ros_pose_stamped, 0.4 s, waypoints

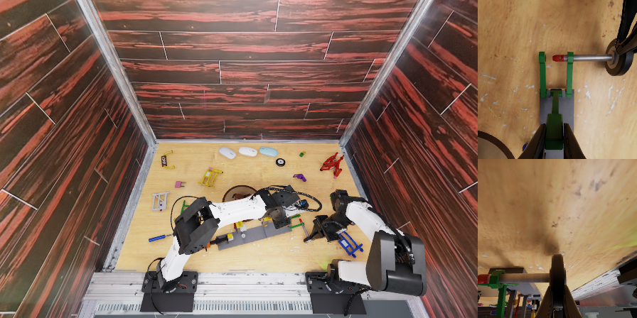R 154 -259 63, -13 40 -91, -97 -26 2, 12. L 214 -140 94, 11 -43 -89, -97 -25 0, 16. Camera -114 51 911, 62 0 -78, 0 -100 0
right_pose: {position: {x: 0.1544, y: -0.2586, z: 0.0630}, orientation: {x: -0.774, y: 0.595, z: 0.177, w: 0.125}}
right_gripper: {position: 0.0116}
left_pose: {position: {x: 0.2136, y: -0.1399, z: 0.0942}, orientation: {x: 0.769, y: -0.597, z: 0.180, w: 0.142}}
left_gripper: {position: 0.0162}

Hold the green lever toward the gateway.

right_pose: {position: {x: 0.1607, y: -0.2561, z: 0.0620}, orientation: {x: -0.773, y: 0.597, z: 0.172, w: 0.131}}
right_gripper: {position: 0.0000}
left_gripper: {position: 0.0127}
